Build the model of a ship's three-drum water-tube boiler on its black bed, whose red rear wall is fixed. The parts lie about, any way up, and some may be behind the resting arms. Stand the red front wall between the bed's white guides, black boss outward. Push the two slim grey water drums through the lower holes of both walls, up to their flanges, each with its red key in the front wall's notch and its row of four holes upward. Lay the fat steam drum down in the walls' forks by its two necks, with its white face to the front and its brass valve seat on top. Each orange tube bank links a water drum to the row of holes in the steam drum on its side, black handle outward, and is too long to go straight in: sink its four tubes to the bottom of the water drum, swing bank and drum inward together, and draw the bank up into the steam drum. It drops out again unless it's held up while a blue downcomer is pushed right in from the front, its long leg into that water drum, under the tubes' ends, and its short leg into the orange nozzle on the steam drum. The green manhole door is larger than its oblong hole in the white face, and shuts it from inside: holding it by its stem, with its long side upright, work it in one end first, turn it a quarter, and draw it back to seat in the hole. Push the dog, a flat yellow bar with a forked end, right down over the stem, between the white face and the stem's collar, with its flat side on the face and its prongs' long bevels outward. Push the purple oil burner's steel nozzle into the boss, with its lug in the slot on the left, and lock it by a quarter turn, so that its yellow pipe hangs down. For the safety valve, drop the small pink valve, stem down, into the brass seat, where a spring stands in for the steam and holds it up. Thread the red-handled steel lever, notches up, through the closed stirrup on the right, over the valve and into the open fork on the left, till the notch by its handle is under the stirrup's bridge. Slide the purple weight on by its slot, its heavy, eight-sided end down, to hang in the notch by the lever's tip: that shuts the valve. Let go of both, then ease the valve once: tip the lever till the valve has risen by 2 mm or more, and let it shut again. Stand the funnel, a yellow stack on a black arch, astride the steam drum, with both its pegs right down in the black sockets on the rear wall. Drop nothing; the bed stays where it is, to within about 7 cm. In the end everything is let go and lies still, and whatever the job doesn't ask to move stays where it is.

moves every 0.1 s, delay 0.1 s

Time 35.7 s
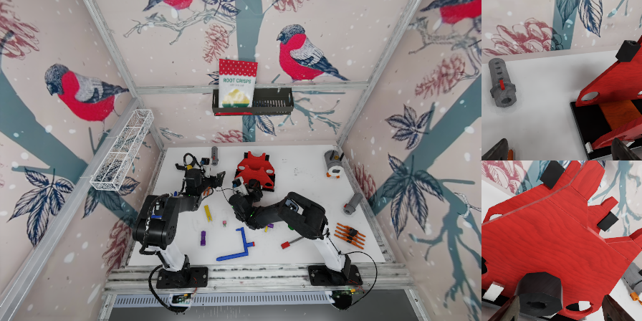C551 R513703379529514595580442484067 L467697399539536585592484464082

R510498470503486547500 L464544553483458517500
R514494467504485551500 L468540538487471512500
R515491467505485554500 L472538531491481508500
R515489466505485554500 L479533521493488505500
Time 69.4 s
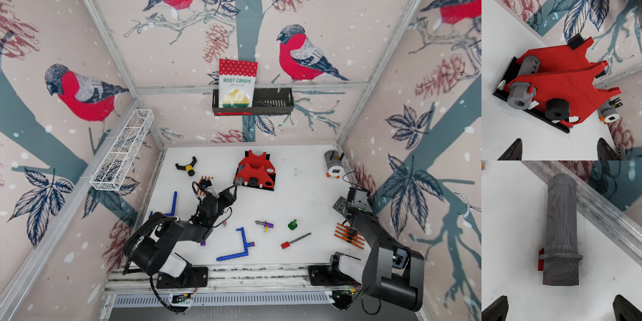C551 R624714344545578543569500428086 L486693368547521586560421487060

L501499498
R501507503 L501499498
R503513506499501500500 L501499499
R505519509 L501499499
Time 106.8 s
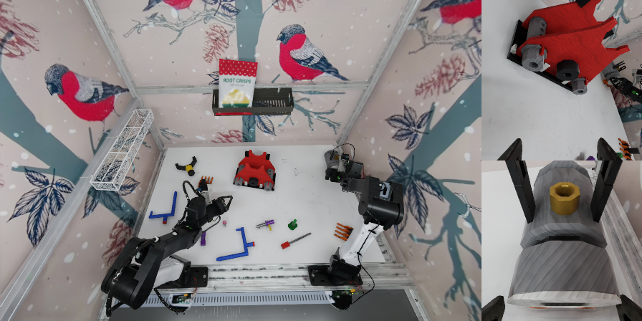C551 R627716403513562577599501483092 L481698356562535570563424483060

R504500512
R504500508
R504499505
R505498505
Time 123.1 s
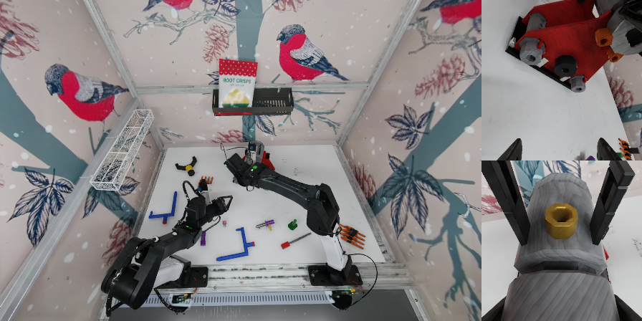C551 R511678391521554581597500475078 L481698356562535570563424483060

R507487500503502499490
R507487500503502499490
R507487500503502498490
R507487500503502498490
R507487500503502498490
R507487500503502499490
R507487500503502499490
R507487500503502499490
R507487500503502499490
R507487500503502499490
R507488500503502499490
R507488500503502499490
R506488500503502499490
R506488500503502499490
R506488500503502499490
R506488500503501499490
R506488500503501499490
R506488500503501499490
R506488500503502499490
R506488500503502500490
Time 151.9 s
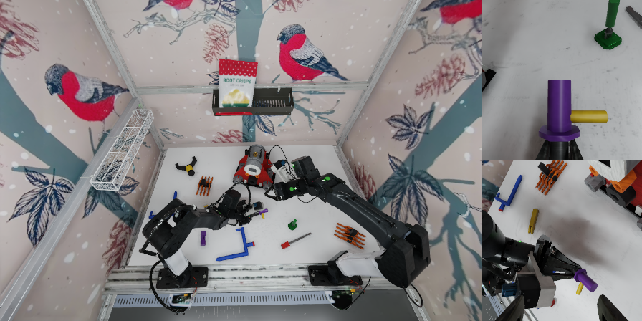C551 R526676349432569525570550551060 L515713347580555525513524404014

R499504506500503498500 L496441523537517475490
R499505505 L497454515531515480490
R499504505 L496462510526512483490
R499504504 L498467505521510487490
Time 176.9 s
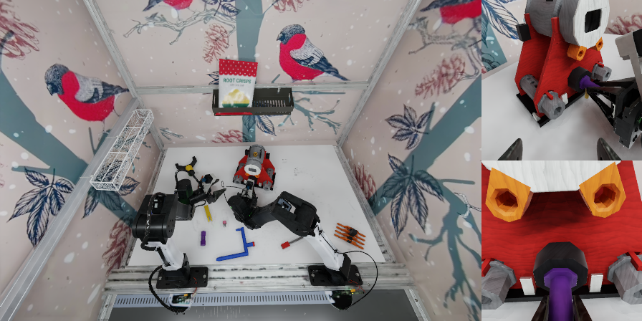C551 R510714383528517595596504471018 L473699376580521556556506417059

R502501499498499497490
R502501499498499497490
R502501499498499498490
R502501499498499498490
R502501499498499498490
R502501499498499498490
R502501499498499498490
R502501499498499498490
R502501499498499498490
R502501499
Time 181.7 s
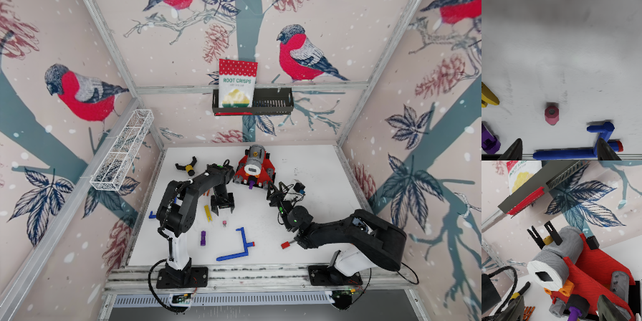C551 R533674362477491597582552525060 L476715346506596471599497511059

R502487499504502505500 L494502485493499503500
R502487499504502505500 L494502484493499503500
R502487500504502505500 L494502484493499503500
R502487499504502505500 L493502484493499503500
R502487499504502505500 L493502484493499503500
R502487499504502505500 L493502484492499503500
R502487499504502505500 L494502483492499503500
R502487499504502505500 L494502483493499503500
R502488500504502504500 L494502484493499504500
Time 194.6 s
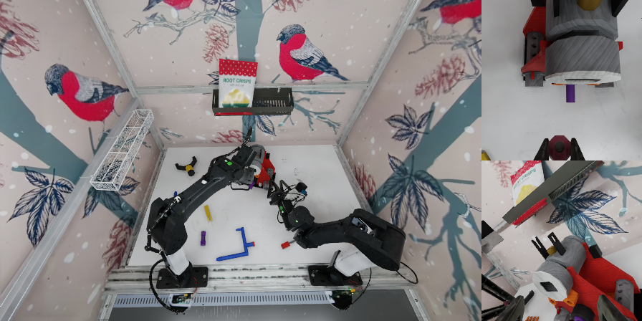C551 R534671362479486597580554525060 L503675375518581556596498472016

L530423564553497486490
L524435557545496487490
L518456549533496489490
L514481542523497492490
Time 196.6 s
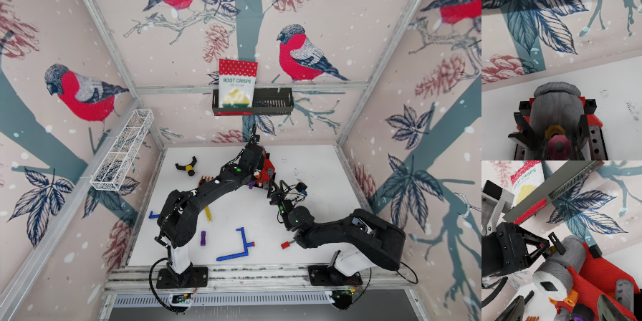C551 R534671362479486597580554525060 L516667397526544586596501471016

L499474512511498494490
L499474512511498494490
L499474512511498494490
L499474512511498494490
L499475508510498494490
L498475503510498495490
L497475501509498495490
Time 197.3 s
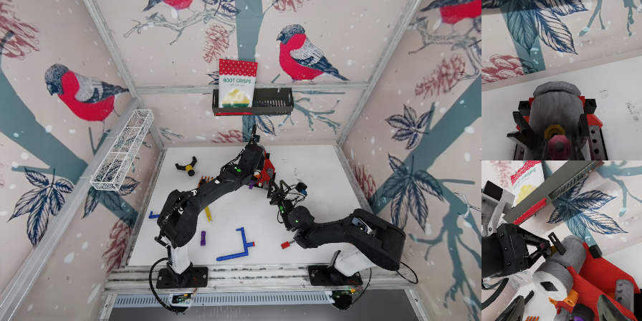C551 R534671362479486597580554525060 L516668397526544586596501471016

L497474499509498495490
L498471499509498495490
L497471500508498495490
L497471502508498495490
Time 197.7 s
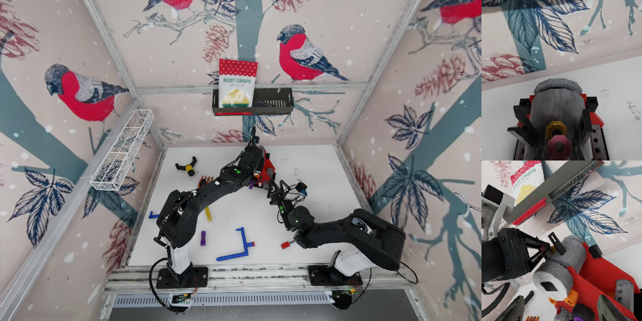C551 R534671362479486597580554525060 L515668397525543586596501471016

L497471502508498495490
L497471502508498495490
L497471502508498495490
L497471502508498495490
L497471502508498495490
L498472502508498495490
L499476502507499495490
L500484502505500497490
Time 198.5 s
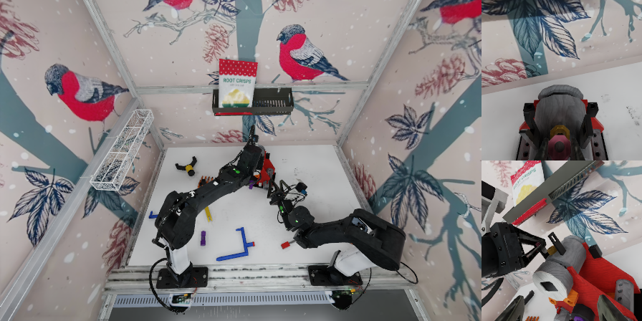C551 R534671362479486597580554525060 L514664397525540588596500473016

L501492502503500498490
L501496501
L501496501
L501496501
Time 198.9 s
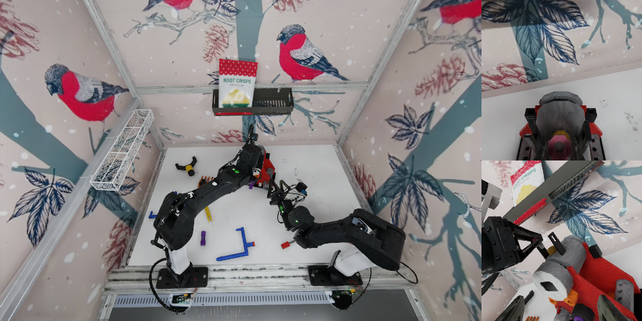C551 R534671362479486597580554525060 L514662397525538589596499473016

L501495502
L501494501
L501495501
L501495501
L501495502
L501494502
L501494502
L502494501
L502494501
L501494501
L503495506
L505496510503501499490
L506499511503501498490
L508501512503501498490
L508505512
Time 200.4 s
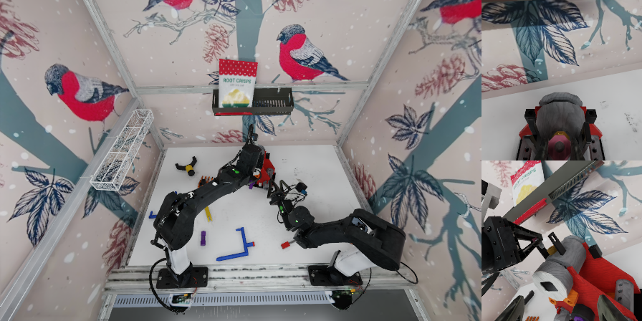C551 R534671362479486597580554525060 L514662397525537589596499473016

L508510513
L507510511
L506508510
L505506509
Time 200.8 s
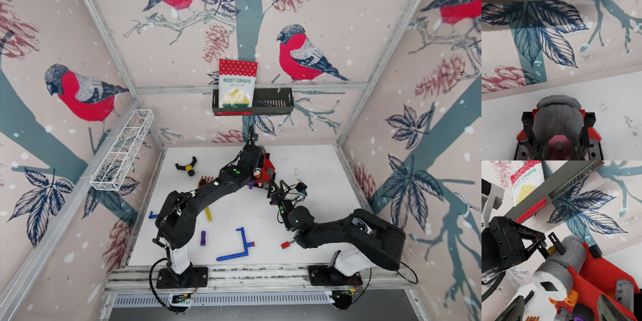C551 R534671362479486597580554525060 L515663398526536590596498473016

L505506509
L504506508
L504507508
L504507508
L504507508
L504507508
L504507508
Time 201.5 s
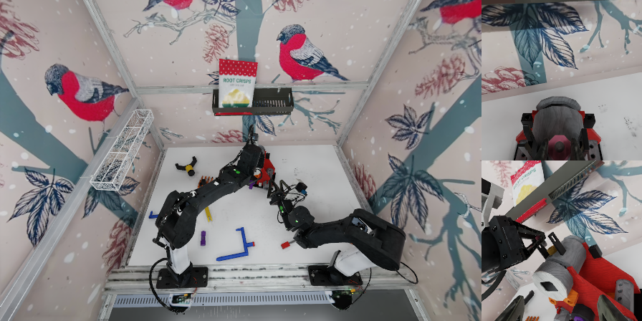C551 R534671362479486597580554525060 L515663399526535590596498473016

L504506507
L503503506
L503502506
L503501505
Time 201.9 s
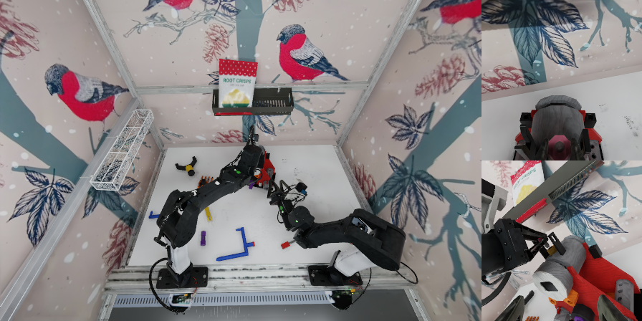C551 R534671362479486597580554525060 L516664399526536590596498473016

L503499505
L503499504
L503499504
L503499504
L503499504
L502499504
L502499504
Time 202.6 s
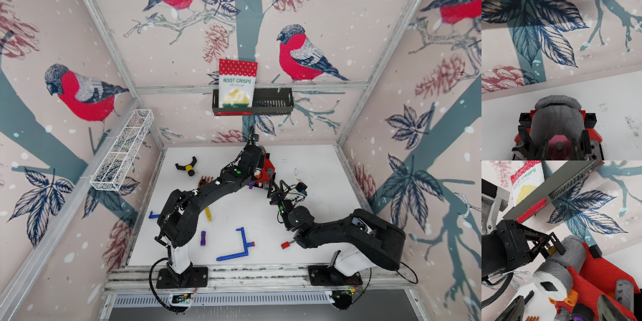C551 R534671362479486597580554525060 L516665399526536590596498473016

L502497503
L501497503
L501498503
L502498503
L501498503
L501498503
L501498503
L501498503
L502498503
L502498502
L501498502
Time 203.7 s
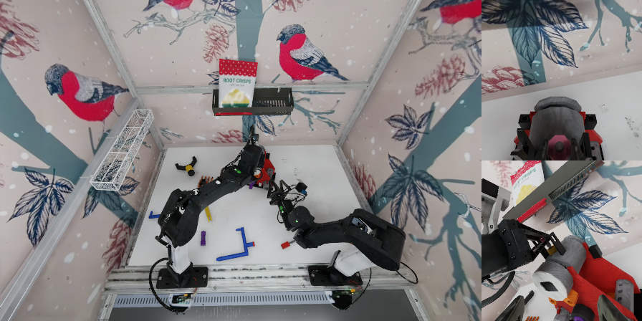C551 R534671362479486597580554525060 L516665400526535590596498472016

hold
hold
hold
hold
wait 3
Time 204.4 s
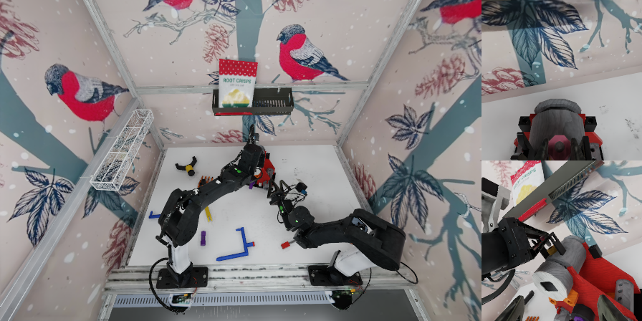C551 R534671362479486597580554525060 L516664401526535590596498473016

L499502500
L497503501
L497503501
L498504500
L499504499
L500505498
L500505498
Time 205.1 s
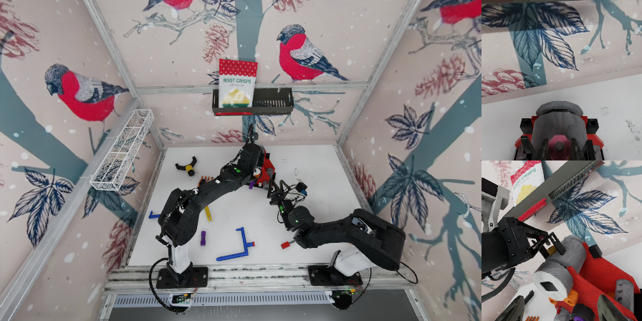C551 R534671362479486597580554525060 L516664401526534590596498473016

L500505498
L500505498
L500505498
L500505498
L500505498
L500505498
L500505498
L500504499
L500502499
hold
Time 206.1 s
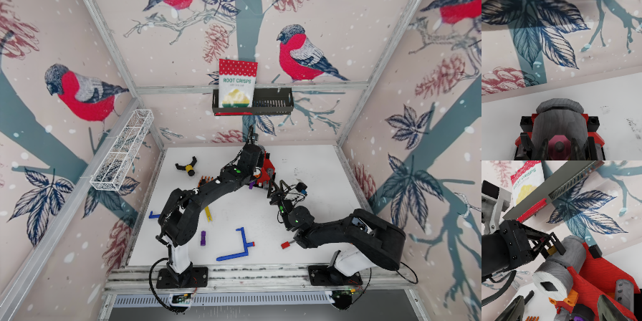C551 R534671362479486597580554525060 L515665401526535590596498473016

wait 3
L500503499
L500505499
L500504499
L501504500
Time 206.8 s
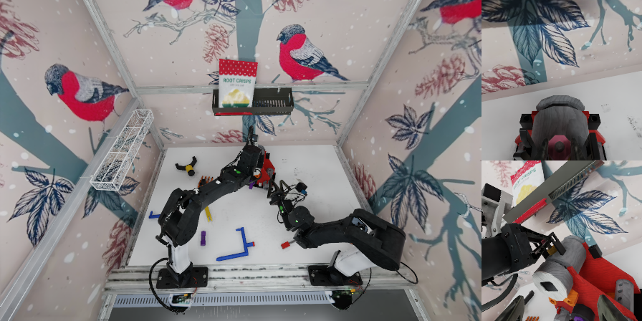C551 R534671362479486597580554525060 L515666401526535590596499473016

L501505500500500500490
L500504500
L501503500
L501503500
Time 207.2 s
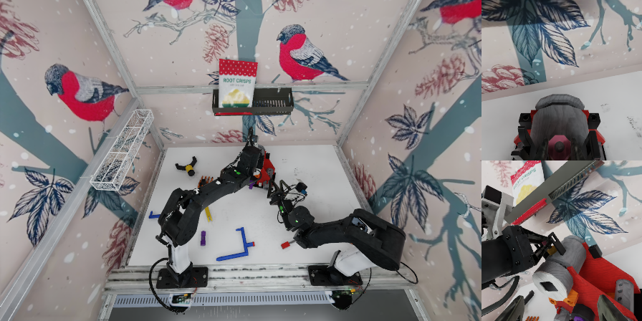C551 R534671362479486597580554525060 L515667401526535590596498472016

L501503500
L501503500
L501503500
L501503500
L501503500
L501502500
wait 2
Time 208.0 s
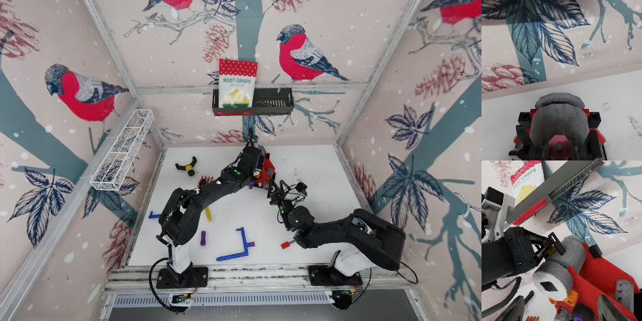C551 R534671362479486597580554525060 L515668401526535590596499472016

hold
L500500500500500500514
L500499500500500500511
L500500500500500500508
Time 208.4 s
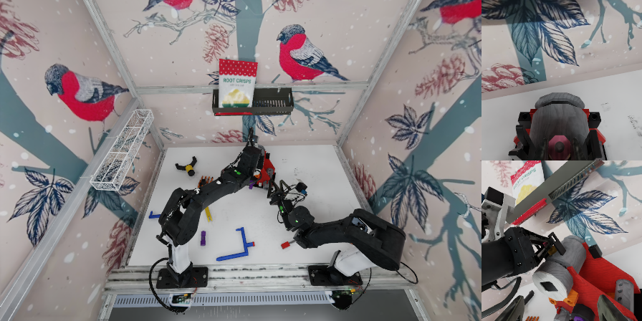C551 R534671362479486597580554525060 L515668401526535590596499472022

hold
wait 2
L498497492
L496494485
L493489477498501502500
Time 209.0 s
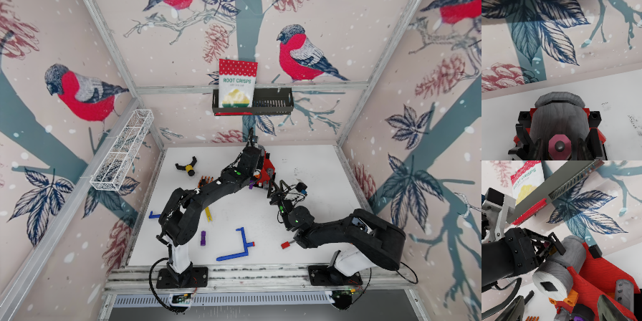C551 R534671362479486597580554525060 L515669400526536589596499472026

L491475471499502502500
L486463458494509507500
L483465446489515514500
L480480431483521520500
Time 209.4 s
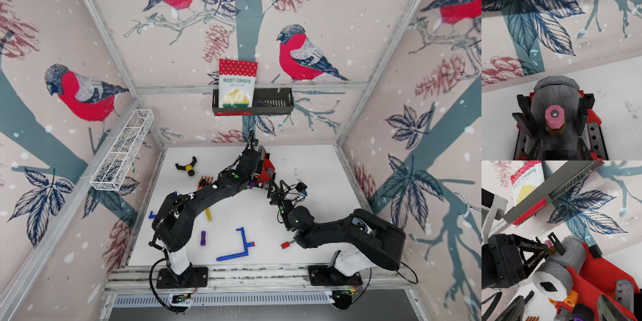C551 R534671362479486597580554525060 L514667392529542586595502467026

L480494421480524523500
L482508413479525524510
L481516410479524523510
L478525411480523523512
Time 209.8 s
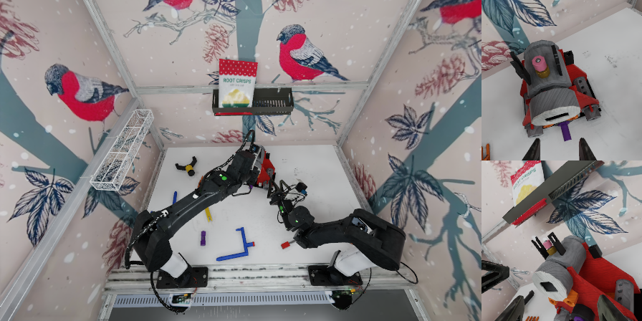C551 R534671362479486597580554525060 L509663374535558574586512450030

L475533412480521523507
L473539414480520522510
L473539415481519521507
L472540418482518520510
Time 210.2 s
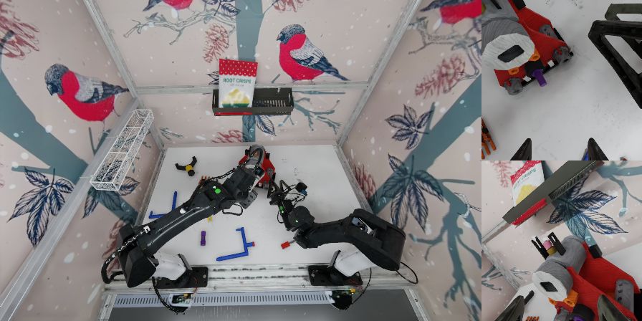C551 R534671362479486597580554525060 L505672346536578551566518427046

L473539421482518520507
L473542425482518520508
L473545428482518521505
L473549434481519522500
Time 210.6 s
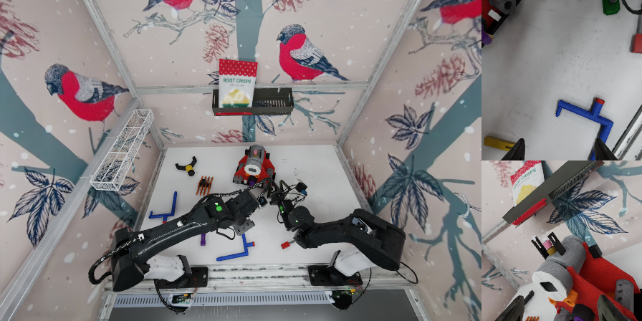C551 R534671362479486597580554525060 L500686322527591530545516412056

L475550440480519522500
L480550456480518521500
L483550468481517521500
L487543481486512514500
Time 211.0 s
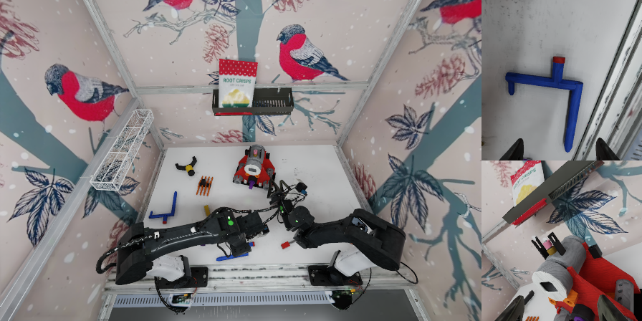C551 R534671362479486597580554525060 L495702306510599509523506403058

L491535488492507507500
L494523493496503502500
L497515497
L498507498
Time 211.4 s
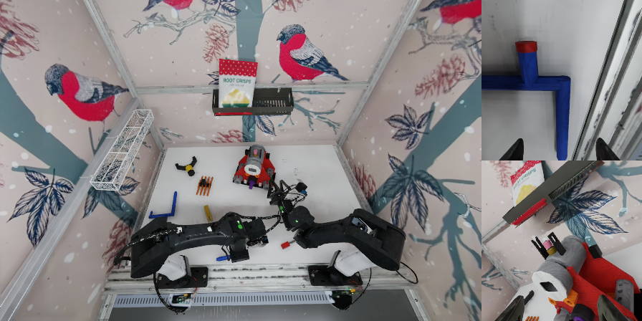C551 R534671362479486597580554525060 L492714302501600500516500401058

L497503498
L494500497
L493499496
L491499496498500503500
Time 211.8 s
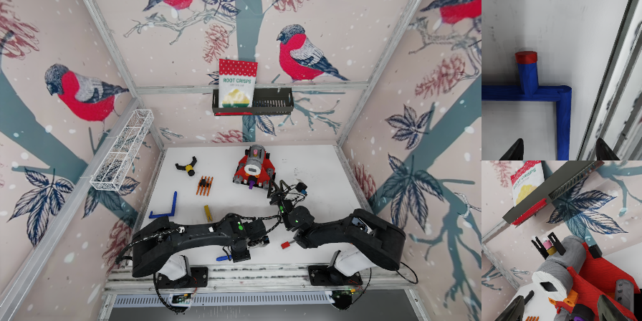C551 R534671362479486597580554525060 L494716303503600501515501401058

L491499496498500503500
L491499496498500503500
L490499496498500503500
L490499496498500503500
L490499495498500503500
L491499496498499503500
L491498496498499503500
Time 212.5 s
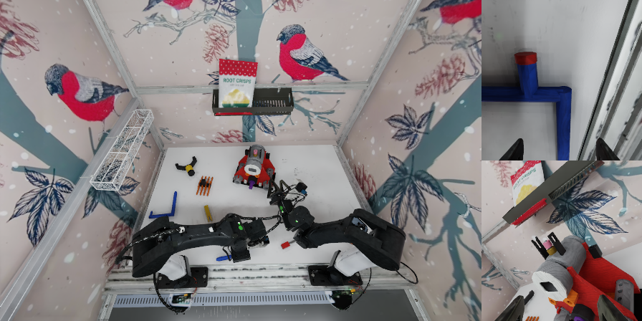C551 R534671362479486597580554525060 L494716303504600501515501401058

L491498496498499503500
L491498496498499503500
L491498496498499503500
L491498496498499503500
L491498496498499503500
L492498496498500503500
L495498498
L497498499
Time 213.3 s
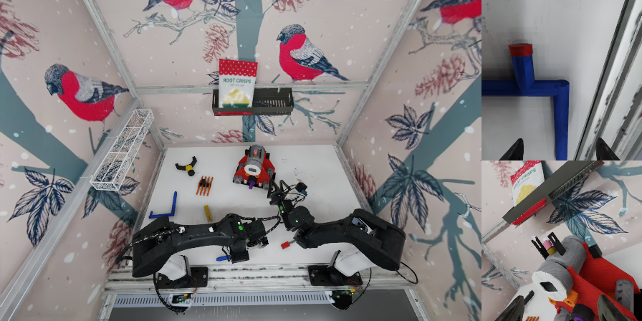C551 R534671362479486597580554525060 L492716302501600500514499401058

L499498500
L500498501
L501498501
L501498501
L501498501
L501504501
L502511501500499498500
L502517500
